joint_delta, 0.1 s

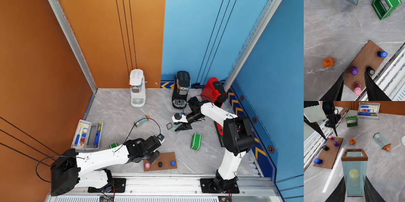R joints 16 108 79 -59 -52 -88, 298 -84 119, -20 76 -61, 97 26 0, 36. L joints -63 71 42 -30 -7 -15, 156 47 88, 33 -39 -86, -73 -69 3, 45. Camera -123 59 877, 64 1 -76, 1 -100 0

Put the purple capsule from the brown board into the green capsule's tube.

R500500500500500500464 L483519511469472443501
